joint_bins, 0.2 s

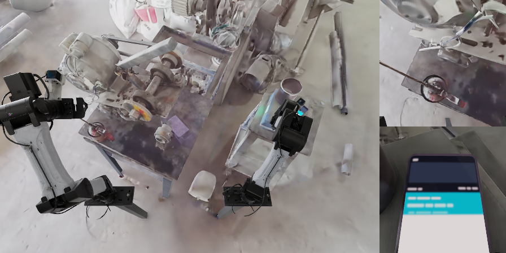R joints -28 117 57 22 20 14, 414 -591 28, 50 -64 -58, -78 -62 1, 76. L joints 24 70 105 -88 16 19, 238 368 366, 63 -1 -78, 0 -100 1, 95. Camera -171 -41 978, 48 -1 -88, 0 -100 1

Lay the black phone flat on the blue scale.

128 130 128 128 127 129 96 128 128 128 128 128 128 255
